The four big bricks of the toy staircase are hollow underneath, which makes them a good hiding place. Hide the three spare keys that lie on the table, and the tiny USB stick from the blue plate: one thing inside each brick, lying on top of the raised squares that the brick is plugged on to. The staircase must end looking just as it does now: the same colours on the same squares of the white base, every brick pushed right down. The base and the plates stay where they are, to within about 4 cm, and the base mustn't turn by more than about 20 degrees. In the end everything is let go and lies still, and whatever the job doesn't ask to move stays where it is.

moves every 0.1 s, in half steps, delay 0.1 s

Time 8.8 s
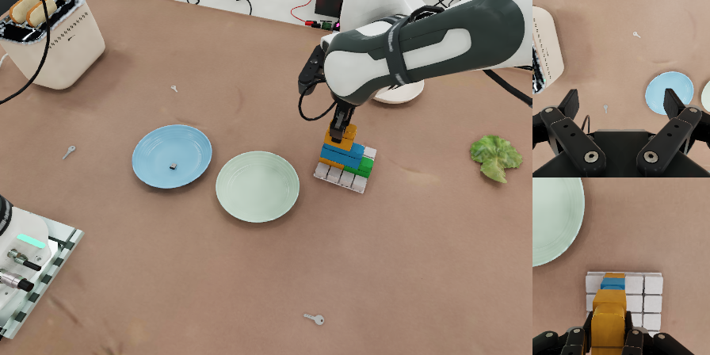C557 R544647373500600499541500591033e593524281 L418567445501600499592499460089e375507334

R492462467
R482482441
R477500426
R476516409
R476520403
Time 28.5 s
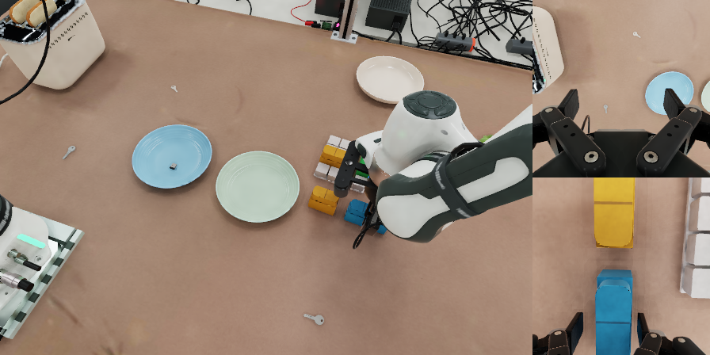C557 R561674332500600499540501592058e597517271 L418567445501600499592499460089e375507334

R493492513
R493492513
R495492510
R497494505
hold
hold
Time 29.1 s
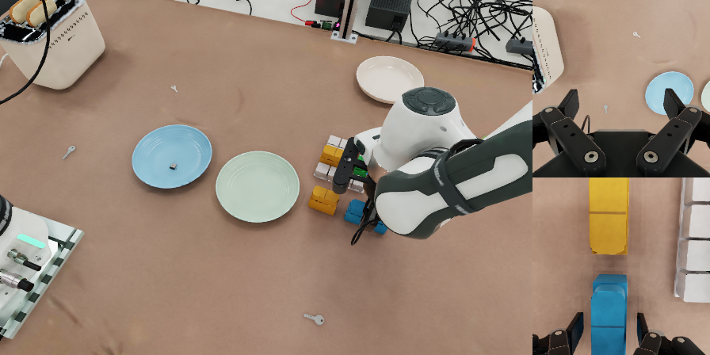C557 R560673333500600500540500592058e597517271 L418567445501600499592499460089e375507334

R501476497 L504522499500492500460
R501452497 L508546498499482498460
R494424514 L511582496501468497460
R487404531 L517612493501458496460
R471420568 L521632487500452494475
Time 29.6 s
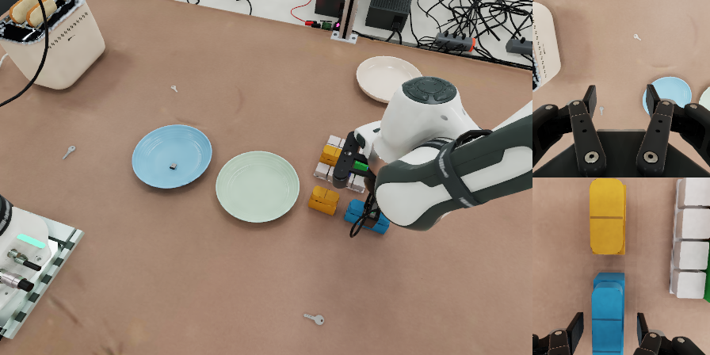C557 R559668335501600499540501591058e599516269 L418573446501600500595499468052e375507334

R461446598 L524638482500448494482
R454474621 L527638479500446492495
R447498634 L527636479499446490500
R445514639 L528634481499446490500
R442524642 L528634483499446490500
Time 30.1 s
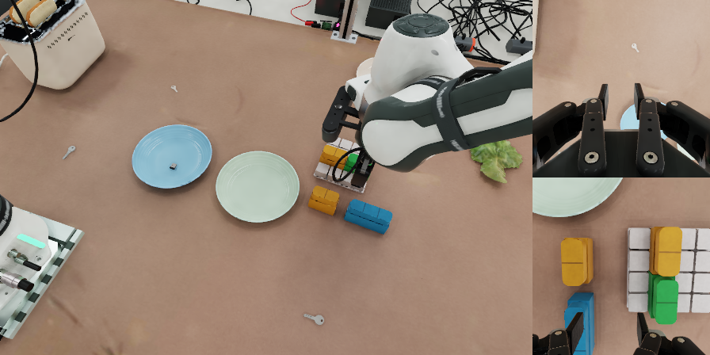C557 R553654352500600501541499591058e599516269 L421598445503600501600497499030e376507334

R445526626496500501500 L529636485497446490500
R450526610 L531636484497444490500
R464526572 L531636484497444490500
R475524541 L531636484497444490500
R485522519 L531634484496446489500
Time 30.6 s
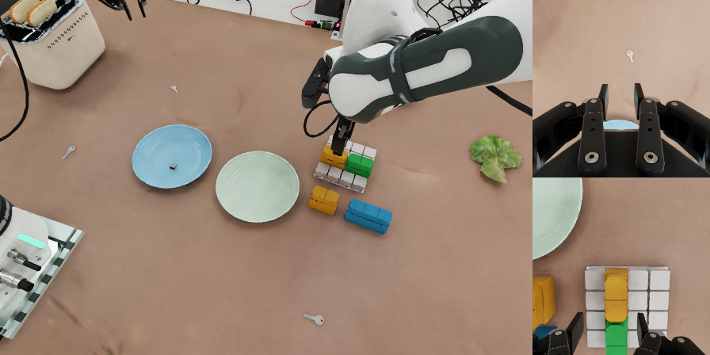C557 R546654371501600501542499591058e594525281 L425623443506600503595493531030e378509340

R490518507 L531634486496446489500
R492514502 L529634487496444489500
R494510502 L529636487495444489500
R496506501 L527634487495444491500
L526632488495446491500
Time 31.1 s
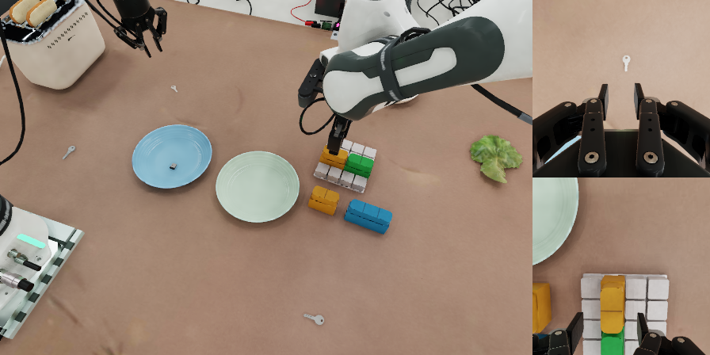C557 R545656373500600499541500591058e592527284 L429648442510599504579489560030e383514351

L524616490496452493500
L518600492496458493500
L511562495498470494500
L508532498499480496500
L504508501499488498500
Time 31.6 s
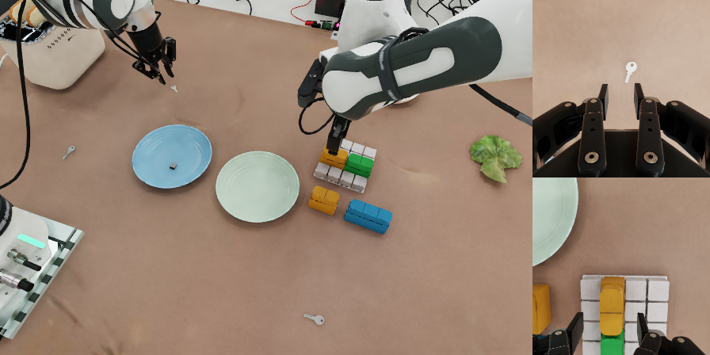C557 R544657373500600499541501591058e592527284 L433667440513599504563488577030e388521361

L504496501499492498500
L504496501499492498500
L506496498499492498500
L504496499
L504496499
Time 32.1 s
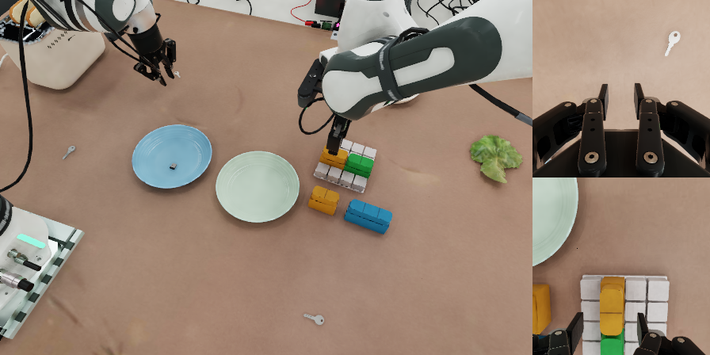C557 R544657373500600499541501591058e592527284 L433668441514599504560488579030e388522362

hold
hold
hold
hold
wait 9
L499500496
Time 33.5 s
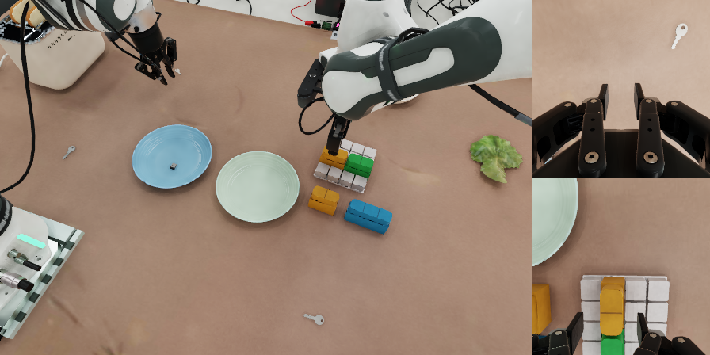C557 R544657373500600499541501591058e592527284 L433667441514599505559488580030e389521362

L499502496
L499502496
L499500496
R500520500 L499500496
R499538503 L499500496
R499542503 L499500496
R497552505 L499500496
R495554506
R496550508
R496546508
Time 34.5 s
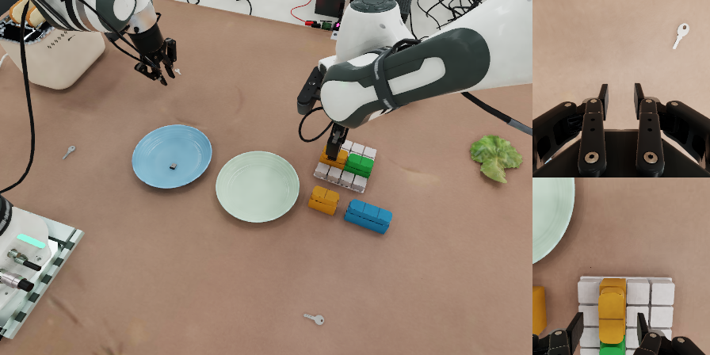C557 R545662372500600499541501591058e591529286 L433667441514599505559488580030e389521362

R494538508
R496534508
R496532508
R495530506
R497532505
